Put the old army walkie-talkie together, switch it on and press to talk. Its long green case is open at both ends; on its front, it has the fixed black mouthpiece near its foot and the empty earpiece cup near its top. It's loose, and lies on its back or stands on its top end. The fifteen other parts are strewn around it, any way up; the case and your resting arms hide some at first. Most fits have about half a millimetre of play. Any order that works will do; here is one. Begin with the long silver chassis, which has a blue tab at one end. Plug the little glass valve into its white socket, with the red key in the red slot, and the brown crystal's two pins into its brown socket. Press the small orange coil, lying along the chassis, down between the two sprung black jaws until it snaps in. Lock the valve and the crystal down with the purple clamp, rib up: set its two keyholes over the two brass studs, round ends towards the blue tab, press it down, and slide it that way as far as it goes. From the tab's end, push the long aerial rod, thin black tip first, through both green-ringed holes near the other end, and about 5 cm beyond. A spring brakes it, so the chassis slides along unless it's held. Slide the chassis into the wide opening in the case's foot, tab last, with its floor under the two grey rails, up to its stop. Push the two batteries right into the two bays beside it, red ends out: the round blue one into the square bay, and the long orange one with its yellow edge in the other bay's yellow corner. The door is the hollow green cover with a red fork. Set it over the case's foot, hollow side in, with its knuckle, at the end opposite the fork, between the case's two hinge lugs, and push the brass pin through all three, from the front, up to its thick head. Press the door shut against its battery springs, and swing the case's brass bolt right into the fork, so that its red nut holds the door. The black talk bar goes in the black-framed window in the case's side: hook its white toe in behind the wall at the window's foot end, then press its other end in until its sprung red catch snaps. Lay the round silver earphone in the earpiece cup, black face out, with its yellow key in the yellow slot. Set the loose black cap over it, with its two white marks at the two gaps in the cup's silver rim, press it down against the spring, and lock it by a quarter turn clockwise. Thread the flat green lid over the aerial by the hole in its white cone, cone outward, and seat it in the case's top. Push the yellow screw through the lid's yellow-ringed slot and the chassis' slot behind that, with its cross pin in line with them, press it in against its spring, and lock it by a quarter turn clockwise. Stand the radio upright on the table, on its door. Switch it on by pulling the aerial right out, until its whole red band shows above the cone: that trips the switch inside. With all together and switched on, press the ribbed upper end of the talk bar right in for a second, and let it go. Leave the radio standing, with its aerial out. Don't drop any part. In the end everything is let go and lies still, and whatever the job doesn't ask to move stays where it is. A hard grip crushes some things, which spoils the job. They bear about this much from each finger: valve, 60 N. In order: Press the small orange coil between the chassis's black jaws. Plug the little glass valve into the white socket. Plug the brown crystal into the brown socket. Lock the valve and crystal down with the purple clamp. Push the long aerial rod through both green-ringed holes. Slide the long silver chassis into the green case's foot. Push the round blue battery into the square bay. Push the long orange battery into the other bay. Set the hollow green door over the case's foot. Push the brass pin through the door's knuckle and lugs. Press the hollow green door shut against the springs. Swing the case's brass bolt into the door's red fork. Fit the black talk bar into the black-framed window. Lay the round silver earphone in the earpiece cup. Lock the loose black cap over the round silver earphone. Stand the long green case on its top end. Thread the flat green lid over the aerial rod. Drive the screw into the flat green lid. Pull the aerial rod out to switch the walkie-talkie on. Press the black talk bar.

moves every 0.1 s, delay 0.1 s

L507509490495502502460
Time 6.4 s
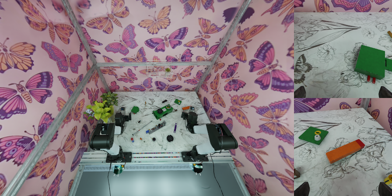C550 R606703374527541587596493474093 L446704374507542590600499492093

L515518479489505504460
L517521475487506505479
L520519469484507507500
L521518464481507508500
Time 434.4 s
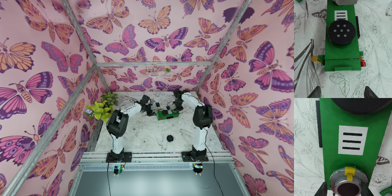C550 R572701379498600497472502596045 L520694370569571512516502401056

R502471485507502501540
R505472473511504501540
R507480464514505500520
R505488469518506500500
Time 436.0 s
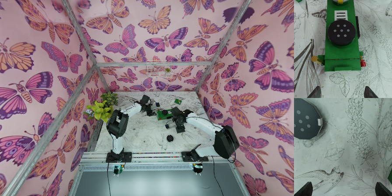C550 R564704333502600506478495597084 L520694370569571512516502401056

R478505482501505505500
R473507476499504505500
R479505482500504505500
R481504486500505505500
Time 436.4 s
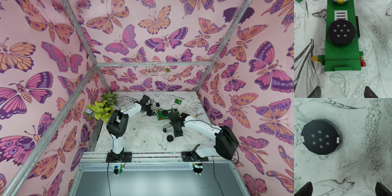C550 R559706326503600503479498598084 L520694370569571512516502401056

R483505488500505505500
R482505488500504505500
R484505490500504505500
R485504493500503505500
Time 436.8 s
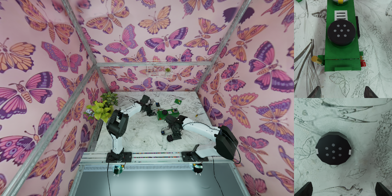C550 R556707321503600501481500598084 L520694370569571512516502401056

R486504495500503505500
R486504495500502505500
R487505495500502505500
R487506496500502505500
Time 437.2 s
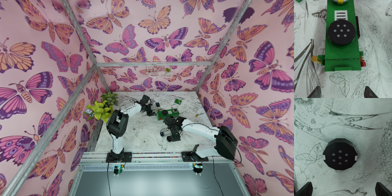C550 R554707318502600500482501598084 L520694370569571512516502401056

R487506497501502505500
R488504500501502505500
R489503502502502505500
R490503503502502505500
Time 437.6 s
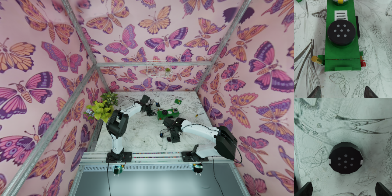C550 R553708317502600499482502598084 L520694370569571512516502401056

R490503504502501504500
R491503504502501504500
R491503504502501504500
R492502503502500504500
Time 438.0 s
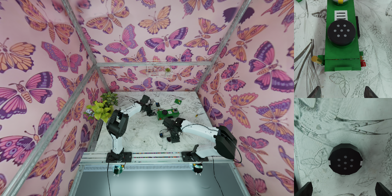C550 R552708317501600499483501599084 L520694370569571512516502401056

R494501502501500503500
R496500502
R498500501
hold
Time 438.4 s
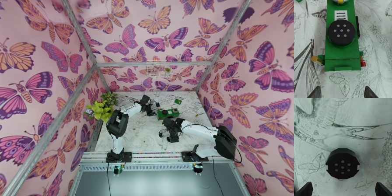C550 R551709317498600500483499599084 L520694370569571512516502401056

hold
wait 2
R501510499
R502518498
R502519498
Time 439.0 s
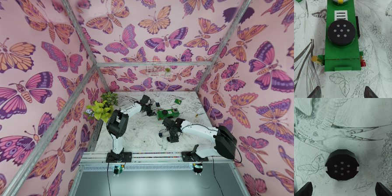C550 R551711317498600500483500599084 L520694370569571512516502401056

R499517500
R496513503
R496513503501501501500
R497511502
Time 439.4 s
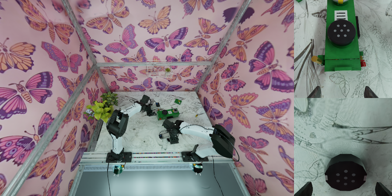C550 R552716316499600499483501599084 L520694370569571512516502401056

R497510502
R497509501
R498509501
R498510501
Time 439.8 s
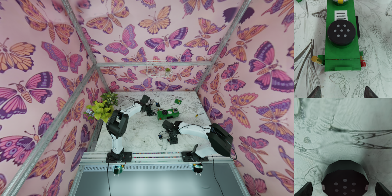C550 R552719317499600499484501599084 L520694370569571512516502401056

R498508501
R498505501
R498502501
hold
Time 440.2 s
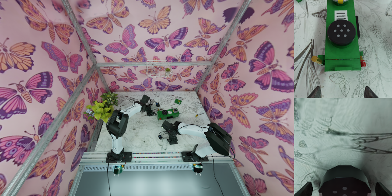C550 R551721317499600500484500599084 L520694370569571512516502401056

hold
hold
hold
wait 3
R501500500500500500460
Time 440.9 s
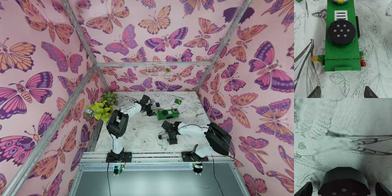C550 R551721317498600500484500599084 L520694370569571512516502401056

R501500501500500500460
R501500501500500500460
R501500501500500500460
R501500501500500500460
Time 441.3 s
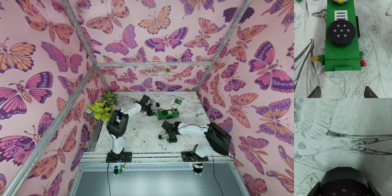C550 R551721317499600500484500599059 L520694370569571512516502401056

R501500501500500500460
R504488508
R508476515
R512466530500499502490
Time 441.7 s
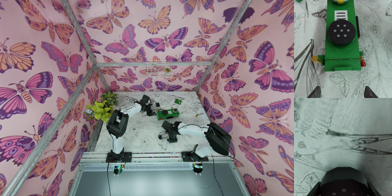C550 R553720318500600499485501599059 L520694370569571512516502401056

R513460542501498504490
R514463543501496505490
R514468538500494504490
R513474532498492503490
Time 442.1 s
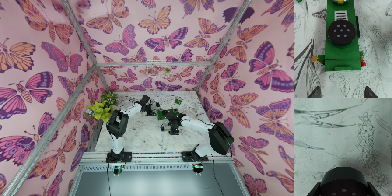C550 R557709333494600502488498599059 L520694370569571512516502401056

R513477532497493502490
R513478532497493502490
R513477533498494503490
R512476532498494503490
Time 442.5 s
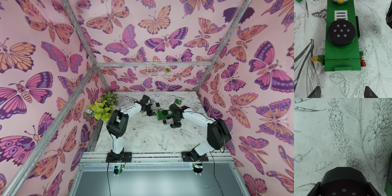C550 R561703346492600501486498599059 L520694370569571512516502401056

R512476532498494503490
R512477532498494503490
R513478532498495504490
R514479532497495504490
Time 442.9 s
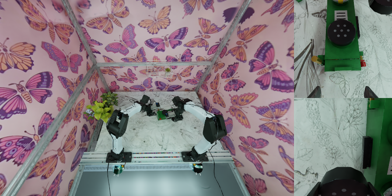C550 R564698357489599501484497599059 L520694370569571512516502401056

R513481530497495504490
R512486530497495503490
R512491527497495503490
R510495523497496503490
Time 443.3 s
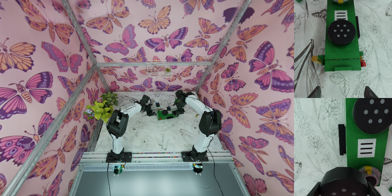C550 R569693371486599500481497598059 L520694370569571512516502401056

R509499518497497503490
R506502513498497503490
R504502511498497503490
R503502509499498502490
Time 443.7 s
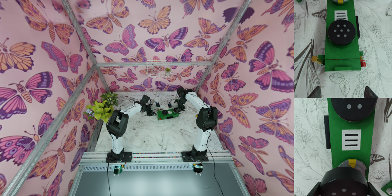C550 R571695377484599498480498598059 L520694370569571512516502401056

R503500509
R503501507
R502503506
R502505505
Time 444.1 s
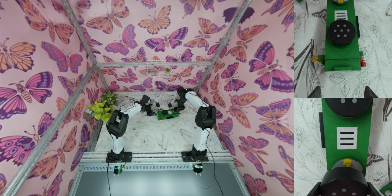C550 R572696379484599498479499598059 L520694370569571512516502401056

R502506506
R501504505
R501503503
R501502502
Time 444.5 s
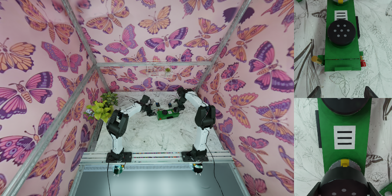C550 R572697380484599498479498598059 L520694370569571512516502401056

R501501501
hold
hold
hold
hold
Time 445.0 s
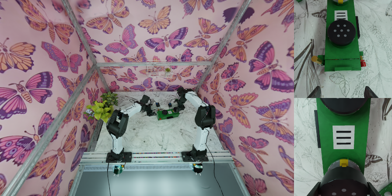C550 R572698380483599498479498598059 L520694370569571512516502401056

hold
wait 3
R500501501500499501490
R501504501
R501506501499500500490
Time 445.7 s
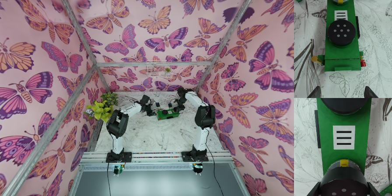C550 R572698380482598497478499598059 L520694370569571512516502401056

R500507501
R498506500
R495504500
R494503499
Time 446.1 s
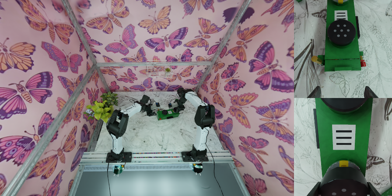C550 R572699381482598497478499598059 L520694370569571512516502401056

R494503498
R494503498
R493503497
R493502497
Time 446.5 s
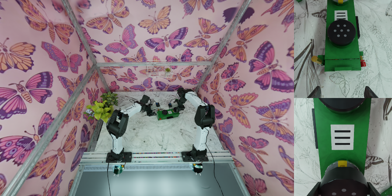C550 R572699381482598497478499598059 L520694370569571512516502401056

R494502497
R495503497
R496504497
R497505497
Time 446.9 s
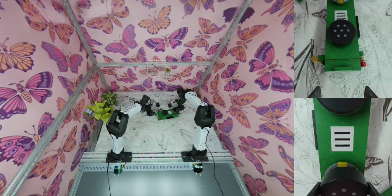C550 R572700381482598497478499598059 L520694370569571512516502401056

R498504498
R499503499
R499503499
R499503498
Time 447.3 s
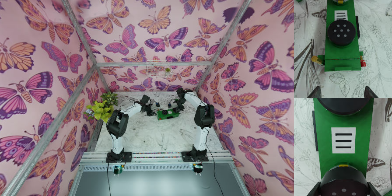C550 R572701380482598497478499598059 L520694370569571512516502401056

R499502499
hold
hold
hold
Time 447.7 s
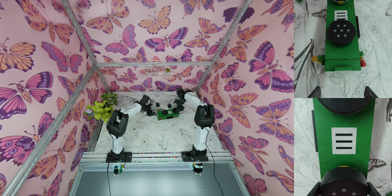C550 R572701380482598497478499598059 L520694370569571512516502401056

hold
hold
hold
R499498499
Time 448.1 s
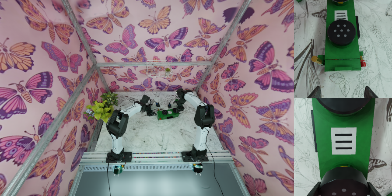C550 R572702380482598497479499598059 L520694370569571512516502401056

R499498499
R500498499
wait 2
R500499499500499498490
R499500499501499496490
R499501499501499494490
R500501499501500494490
R500501500501500494490
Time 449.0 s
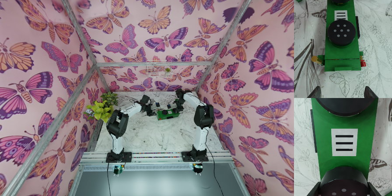C550 R571702380487599497478500598059 L520694370569571512516502401056

R500502500501500494490
R500502500502501494490
R500503500502501494490
R501502500501501496490
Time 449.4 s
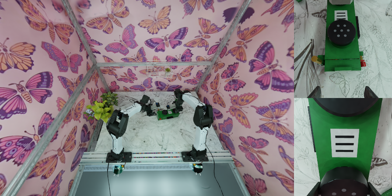C550 R571703380494600499478499598059 L520694370569571512516502401056

hold
hold
hold
hold
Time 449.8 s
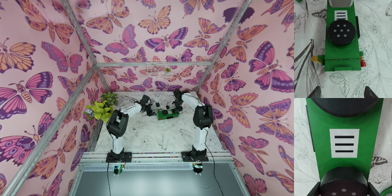C550 R571703380495600500478499598059 L520694370569571512516502401056

R500501500500508500490
R500501500500515500490
R500501500500521500490
R500501500500525501490
R500501500500527501490
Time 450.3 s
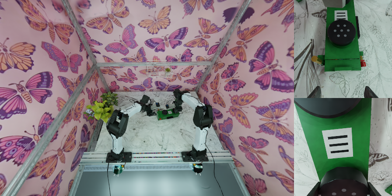C550 R571703380496600501494499600059 L520694370569571512516502401056

R500502500499528501490
R500501500499528501490
R500501500499528501490
R500502500499528501490
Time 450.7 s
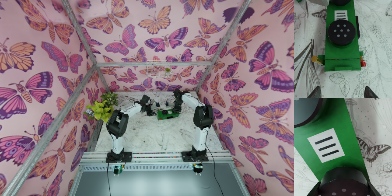C550 R572703381496600502521499598059 L520694370569571512516502401056

R501502500499528501490
R501501500500528501490
R501502500500528501490
R501502500500529501490
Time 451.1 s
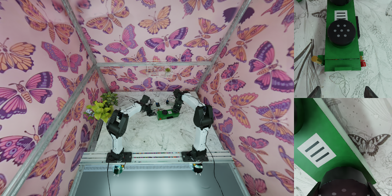C550 R572703381496600503546499589059 L520694370569571512516502401056

R501502500499529501490
R500501501500529500490
R501502501500528500490
R501502501500528500490
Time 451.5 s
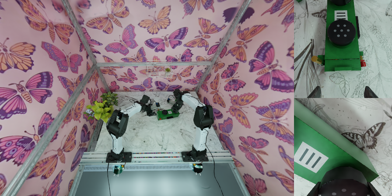C550 R573703381497600504566499576059 L520694370569571512516502401056

R501502501500528501490
R501501501500529501490
R501502501500529501490
R501501501500529501490
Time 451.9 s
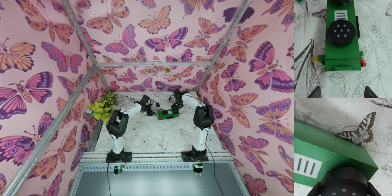C550 R573703380498600505585499553059 L520694370569571512516502401056

R501501501500528501490
R501501501500528501490
R501502500500528500490
R501502500500521500490
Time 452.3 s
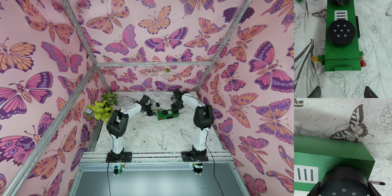C550 R573703380499600505596499528059 L520694370569571512516502401056

R501502500500513500490
R501501500500507500490
R501502500500504500490
hold
